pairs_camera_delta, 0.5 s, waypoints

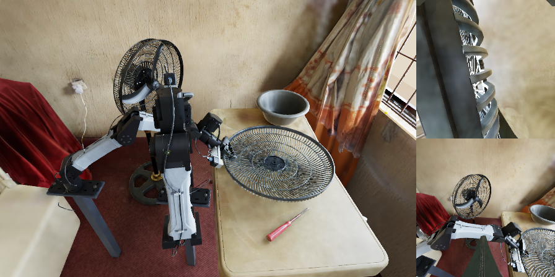R -110 -100 673, -17 -49 86, 99 -8 15, 0. L 112 86 990, 79 60 13, -54 58 61, 21. Camera 749, 0 -77 -64

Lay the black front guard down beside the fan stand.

R: position x=+8 y=+0 z=+5 rotation rx=-0.5 ry=+3.1 rz=+1.9 | L: position x=-7 y=+10 z=+40 rotation rx=+2.1 ry=-6.3 rz=-0.9 grip=-21
